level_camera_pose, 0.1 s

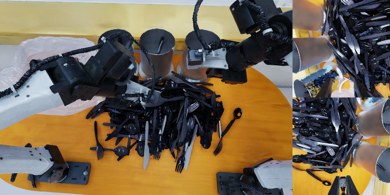R 167 460 331, -35 90 26, -1 -28 96, 10. L -42 524 320, 43 81 40, -26 54 -80, 32. Camera 711, -2 87 49, 100 2 0
R542615333465590526499472596010 L489631330543581540474554420032

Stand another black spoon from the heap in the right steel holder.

R541607339456584531519475595000 L485638321533588534450547427033
